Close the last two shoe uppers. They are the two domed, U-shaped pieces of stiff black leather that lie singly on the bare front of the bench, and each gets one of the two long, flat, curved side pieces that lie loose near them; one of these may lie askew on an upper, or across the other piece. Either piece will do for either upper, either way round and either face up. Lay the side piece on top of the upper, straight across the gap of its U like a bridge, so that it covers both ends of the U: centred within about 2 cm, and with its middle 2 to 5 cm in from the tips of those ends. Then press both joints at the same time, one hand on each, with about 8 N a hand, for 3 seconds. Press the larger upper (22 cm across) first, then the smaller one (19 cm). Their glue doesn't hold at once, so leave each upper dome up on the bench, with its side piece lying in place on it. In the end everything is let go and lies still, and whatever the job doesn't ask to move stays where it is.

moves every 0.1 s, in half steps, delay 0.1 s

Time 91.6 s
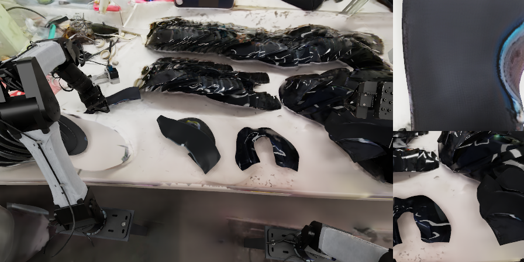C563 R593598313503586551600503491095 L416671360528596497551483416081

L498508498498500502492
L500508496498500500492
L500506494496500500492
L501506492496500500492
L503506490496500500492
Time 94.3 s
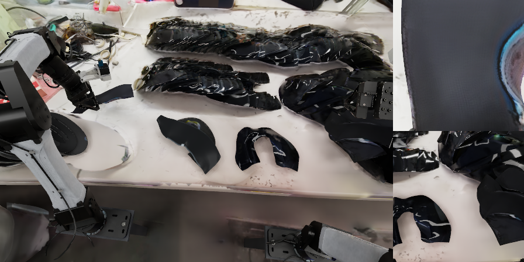C563 R593598313503586551600503491095 L414658352527596496550482415068

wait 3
L525500482502500502500
L550496467506502504500
L569494452508502505500
L577486455512504507500
L574488463514502507500
L547498477510498507500
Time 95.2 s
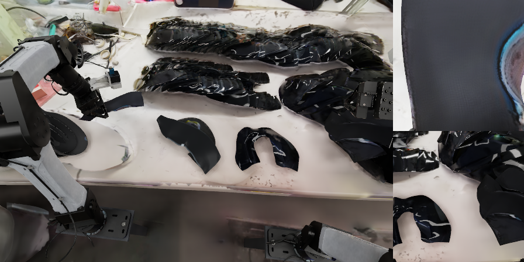C563 R593598313503586551600503491095 L427655342526597498546486412068

L547504477510496507500
L553506475510496507500
L568504462510498507500
L553498475510498505500
L551498479510496505500
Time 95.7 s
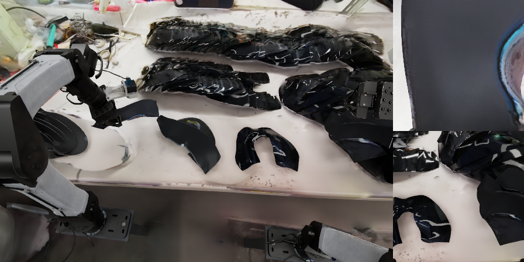C563 R593598313503586551600503491095 L440654334523597502542492410068

L555504479510494507500
L566506468510496507500
L555504475510496505500
L551502481512494505500
L555506483512492505500
